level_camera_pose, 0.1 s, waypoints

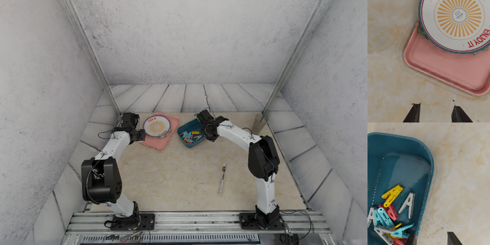R 148 751 577, 9 87 49, 74 27 -62, 31. L -265 724 545, -1 83 55, 100 0 2, 31. Camera 879, -1 74 67, 100 1 0
R537688394509587549574527438031 L434681386499583555600500502031

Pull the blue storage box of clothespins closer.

R534690391510592537567521429030 L434681386499583555600500501030
